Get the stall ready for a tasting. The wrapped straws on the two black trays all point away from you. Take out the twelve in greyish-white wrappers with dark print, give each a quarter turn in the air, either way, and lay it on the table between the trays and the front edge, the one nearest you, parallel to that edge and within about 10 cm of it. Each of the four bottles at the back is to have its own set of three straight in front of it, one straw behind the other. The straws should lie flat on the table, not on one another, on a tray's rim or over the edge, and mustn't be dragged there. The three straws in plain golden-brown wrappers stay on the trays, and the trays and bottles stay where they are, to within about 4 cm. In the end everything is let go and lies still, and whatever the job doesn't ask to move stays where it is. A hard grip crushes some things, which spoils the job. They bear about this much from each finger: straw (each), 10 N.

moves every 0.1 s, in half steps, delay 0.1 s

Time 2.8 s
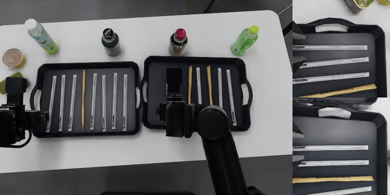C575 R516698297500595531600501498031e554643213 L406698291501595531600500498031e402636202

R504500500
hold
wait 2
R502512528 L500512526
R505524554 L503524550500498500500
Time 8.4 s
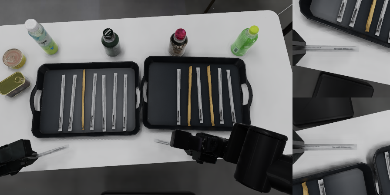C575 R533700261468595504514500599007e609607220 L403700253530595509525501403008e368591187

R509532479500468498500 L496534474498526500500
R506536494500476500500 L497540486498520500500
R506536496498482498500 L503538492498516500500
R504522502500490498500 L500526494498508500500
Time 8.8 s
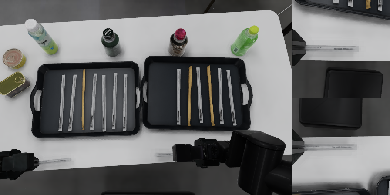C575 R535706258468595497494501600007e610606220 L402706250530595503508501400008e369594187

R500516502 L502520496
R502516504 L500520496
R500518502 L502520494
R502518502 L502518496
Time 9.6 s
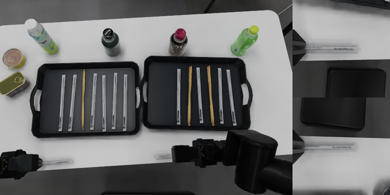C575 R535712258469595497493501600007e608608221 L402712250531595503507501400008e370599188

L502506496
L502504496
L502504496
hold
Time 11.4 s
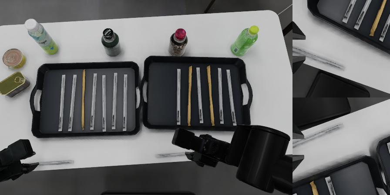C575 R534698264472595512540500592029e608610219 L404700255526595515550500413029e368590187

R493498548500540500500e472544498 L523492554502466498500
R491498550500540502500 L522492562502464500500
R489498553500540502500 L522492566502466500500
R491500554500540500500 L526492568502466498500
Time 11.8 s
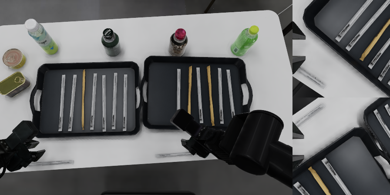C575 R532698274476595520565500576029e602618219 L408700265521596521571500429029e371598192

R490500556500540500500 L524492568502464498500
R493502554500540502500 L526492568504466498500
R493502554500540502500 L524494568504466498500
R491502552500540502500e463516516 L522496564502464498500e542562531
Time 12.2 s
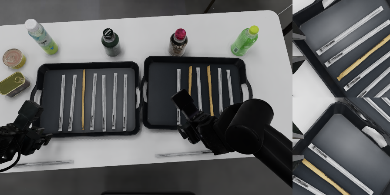C575 R530698285483595526584500554029e594624221 L412700277514595526587501450029e377608198

R491502546500536500500e465512514 L520496557502466498500e542558529
R498502530500522498500 L520498535502478496500
R494500524500520502500 L512500527500482498500
R498502526500524500500 L508500529500478498500
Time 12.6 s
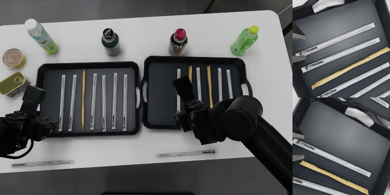C575 R529699293489595529593500536029e587627223 L414700285509595529595501468029e383617203

R497502522500524500500 L512496529502478498500
R495500514500516502500 L507496518500486498500
R497502510500514502500 L507498514500488498500
R499500512500518500500 L503498516500484500500
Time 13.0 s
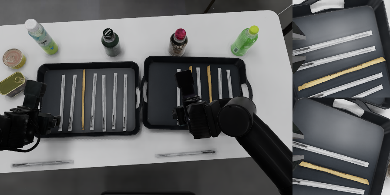C575 R528699296493595531597500523029e584629223 L416700289505595530598501480029e388622205

R497502512498520500500 L507498518500482498500
R497500512500520500500 L507500516500482498500
R497500512500526500500 L507498514502476498500
R497502508500534502500 L505498512502468498500e518520497
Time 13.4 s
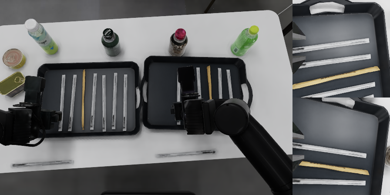C575 R528699299499595532600499506029e581631223 L417700292501595531600501495029e391625206

R498502504500522502500 L504502504500480498500
hold
hold
hold
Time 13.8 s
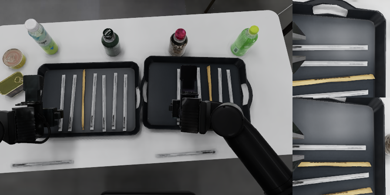C575 R527700300501595532600500497029e578632223 L417700293499595531600500503029e394627207

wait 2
R500512526 L498510528
R503524552 L498522556
R503514542 L503514546
R504526532 L504524538
R502548536 L499546540500498500500
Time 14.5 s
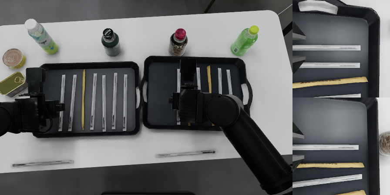C575 R527705308500595532600501497029e573630227 L416706302499595531600500504029e398626213

R504546524 L504544524
R505532510 L505530512
R502518502498502498478 L500516504500500500478
R502504502498502500478 L502504502500500500478
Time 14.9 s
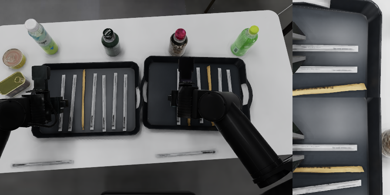C575 R528712311501595531600500496021e569628230 L416713305498595530600500505022e402627218

R500496504500500500487 L502498502502502500487
hold
hold
hold
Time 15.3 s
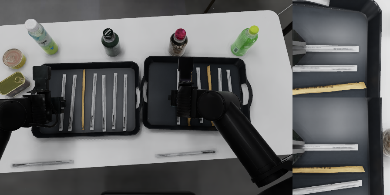C575 R528712311501595531600500496008e568628231 L417713305499595531600500504008e401627217

hold
R502484500 L498484500
R502470500 L500468500
R498452502502490502500 L498450502500508500500
R496444498502480502500 L498442502500518500500
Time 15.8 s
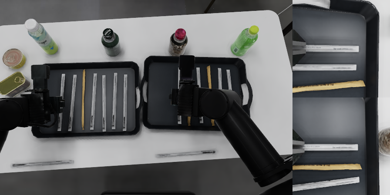C575 R528707310500595530600500499008e571627231 L417708304499595530600500501008e399625217

R500446498502470500500 L496442502502530500500
R500452494502462500500 L496450496502538500500
R502472496502478500500 L492472496502522502500
R502490502 L494488502
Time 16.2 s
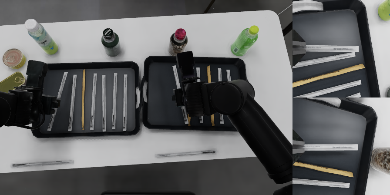C575 R528698310494595531598500519008e576623232 L416699303506595530598500482008e394620217

hold
hold
R498500494500482500500 L498500494500516500500
R499502488500466500500 L497500488500532500500
R505498480500460498500 L489496477500536502500
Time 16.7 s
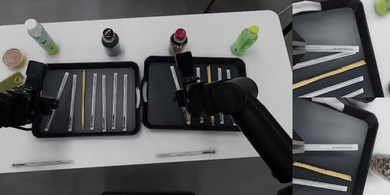C575 R528698308489595529595501531008e579622233 L416699302510595529595499470008e391617216

R506498468500460498500 L488496467500536502500
R507498458502460498500 L483500455500534502500
R507500450500460498500 L481500447500534502500
R508500442500460498500 L478502438500536502500
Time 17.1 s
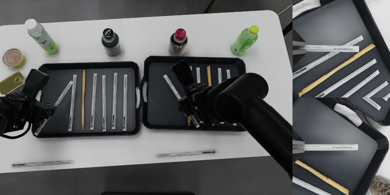C575 R529698300482595525582501557008e587617232 L414698294517595527584500446008e383610211

R508498438500460500500 L476504430500536500500
R508500434500460500500 L475504424498536500500
R508500434502460498500 L473506422498534502500
R503500458500476500500 L483504451498520502500
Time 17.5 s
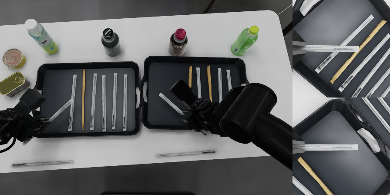C575 R531698287476595519562500578008e597613228 L410698281524595522567500426008e375602202

R503500456500476500500 L483504449498520502500
R505498446502466500500 L486500441500532500500
R505500458500476500500 L483506453498520502500
R504500462500476500500 L485506455498518500500
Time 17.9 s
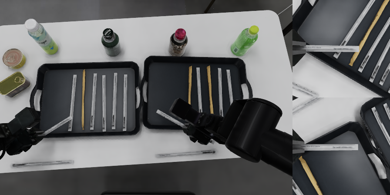C575 R532698278473595514548500588008e603609225 L406699271526595517555500416008e371597195

R505498452500466500500 L487500447500530500500
R508506442498460500500 L476508436498534502500
R505508448500460500500 L482512443498534500500
R507514458500460500500 L485518455498534500500
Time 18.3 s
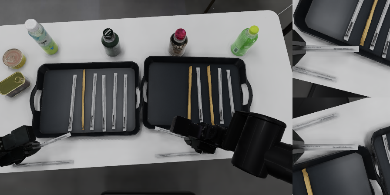C575 R534699269470595507522500597008e607606224 L404699261530595511532501405008e369593191

R502520466500460500500 L486522465498534502500
R503532480500468498500 L491534479498528502500
R505538490498476498500 L497540490498522500500
R502534496498480500500e490516501 L502536494498518498500
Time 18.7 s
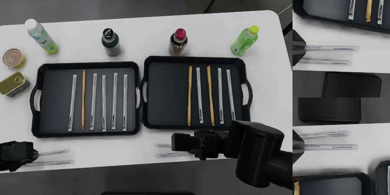C575 R534705264469595499498500600008e608604223 L402705257531595504511501401008e370594191

R502520498500488500500e494514498 L500522496498510500500
R500518496 L502518498
R498518498 L504518500
R498518498 L502518498
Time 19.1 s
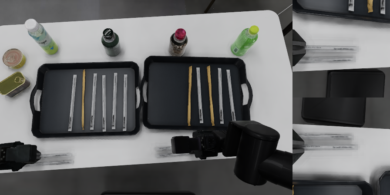C575 R534708264469595498493500600008e607606224 L402709256531595502507500400008e371598192

R498516498 L502518498
R498516500 L502518500
R500518498 L502516500
R498514498 L502512500
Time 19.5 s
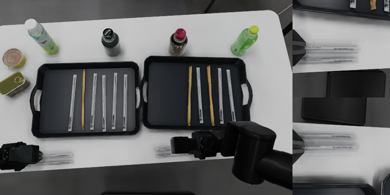C575 R534712264469595498493500600008e606608224 L402712256531595502507500400008e372600193

R498508498 L502508498
L502504498
hold
hold
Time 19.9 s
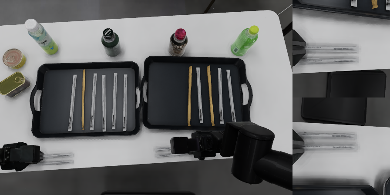C575 R534712264469595498493500600008e605608224 L402713256531595502506500400008e372600193

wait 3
R500498500500500500509 L502500500500500500509
R500498500500500500509 L500498500500500500509
R500482500500508500506 L500482502500492500506
R500464500500516500500 L500464502500484500500
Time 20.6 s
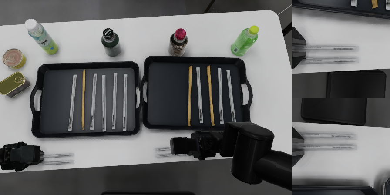C575 R534712264469595498495500600015e606608223 L403712256531595502509499400015e371599193

R500446506500526500500 L500446506502476500500
R499436508500534502500 L500436506502468500500
R501444516502538502515 L505446512502466500515
R505460520502538500515 L509460521502468500515
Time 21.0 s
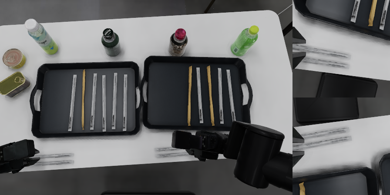C575 R535701265470595506519500598021e608607221 L403702257529595509531500405021e369593190

R506480524500536500509 L518476529500468500509
R508492531500538502500 L520486535500466500500
R514498537500538502500 L531492544502466498500
R515498541500538500500 L533494546502468500500
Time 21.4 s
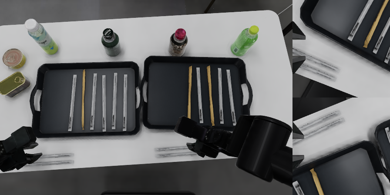C575 R537698271472595514545500589029e608610220 L406700263526595516555499416029e370594192

R517498545500538500500e482532495 L537492550502468500500
R515498547500538502500e480534495 L539492555502466498500
R517500547498540502500 L536492558502466498500
R519500547498540500500 L534494558502466498500
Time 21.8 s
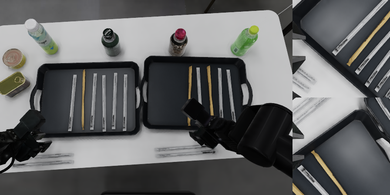C575 R540698281477595521568500573029e604615220 L413700272520595522574499433029e373601198

R519500549500538500500 L536494558502466498500
R519502547500538502500 L537496556502466500500
R517504545498540502500 L537496554502466498500
R515504541498536502500 L533498548502470498500
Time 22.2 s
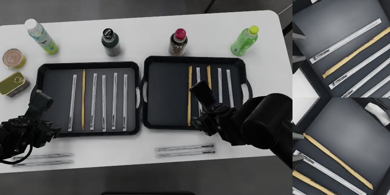C575 R544699291485595527586500551029e600619221 L420699283514595527589500454029e379609204

R508502525500522502500 L518500529500480498500e527536512
R509500521500520500500 L519500521500482498500e526534508
R507502520500524500500 L515500523500478498500
R505502520500524502500 L519502521500480498500
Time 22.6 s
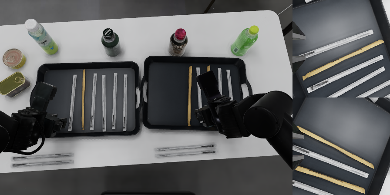C575 R546699296490595529594499535029e596622221 L423700288510595529595500469029e385616208

R503502510500514502500 L509500515500488500500
R503500510500514502500 L511500511500488498500
R503500510500518502500 L507498512500482498500
R503502512500520502500 L509500513500482498500
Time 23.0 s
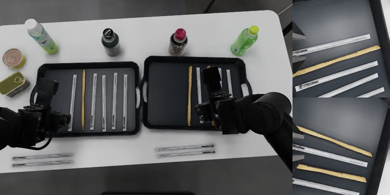C575 R547699299493595531597500523029e594624221 L425700291506595530598500480029e388619209

R503502510500518500500 L509500513500484500500
R501500508500526500500 L509500513500476498500
R501500508498534502500 L507500512500468498500
R500504504498520504500 L504502504500482498500
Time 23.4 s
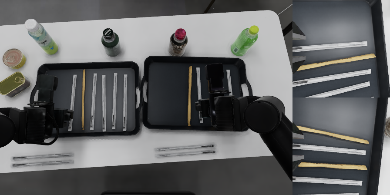C575 R548699301500595531600499504029e592627220 L426700293500595531600501498029e391623210

R498502500 L506502500
hold
L500496502
L500496502
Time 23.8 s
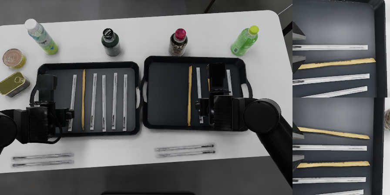C575 R548700301499595531600501502029e590628221 L427700293501595531600500499029e393624210

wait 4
R502512528 L498512528
R502524556500502498500 L499524554500498500500
R499516542 L503516542
R498526532 L506526534
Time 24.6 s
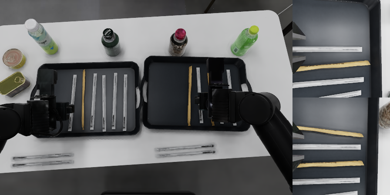C575 R548703308500595531600500501029e585626225 L426703300501595531600499500029e396624215

R502548536 L502548538
R500546524 L506546524
R501534510 L505532510
R502518504500502500478 L502518504500500502478
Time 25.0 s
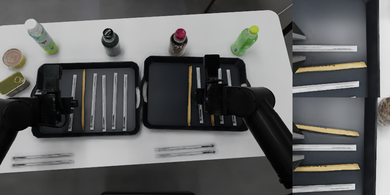C575 R548712313500595531600500500029e580625229 L426712305501595531600499500029e401625219

R500504500500502500478 L502506500500500502478
R498498500500500500487 L504500502500500500487
hold
hold
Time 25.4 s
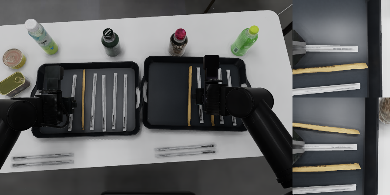C575 R548712313500595531600500500008e579625230 L426713305500595531600500500007e402625220

hold
hold
R500484500 L500484498
R500468500 L500468498
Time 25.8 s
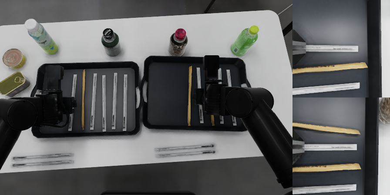C575 R548711312500595530600500500008e580625229 L427712305500595531600500500007e401625220

R502452502502490500500 L496452502502510500500
R502446500502480500500 L494444500500520502500
R506446500502470500500 L490444499502528502500
R506452496500462500500 L490450495502536500500
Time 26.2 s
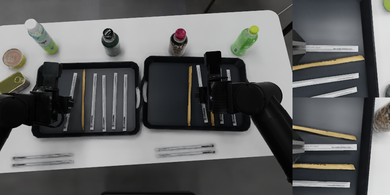C575 R548701312495595530599501514008e585622230 L427702304505595531599499487007e398621220

R510472499500478498500 L488474495500522502500
R506488502 L492490501
hold
hold
